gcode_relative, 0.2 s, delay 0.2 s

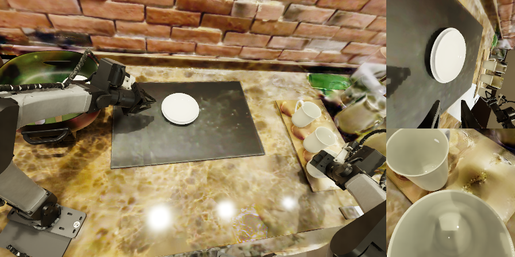R 413 -532 92, 60 -26 -76, -41 -91 -1, 83. L 416 154 123, 53 -60 -59, 35 -48 81, 27. Camera 2 -4 710, 53 -2 -85, 25 -95 18

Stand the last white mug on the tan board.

T1 G91 G1 X0.5 Y-11.1 Z-9.9 A0.1 B0.2 C-1.8 S40.9
T2 G91 G1 X0.0 Y0.1 Z-0.4 A0.0 B0.0 C0.0 S27.1
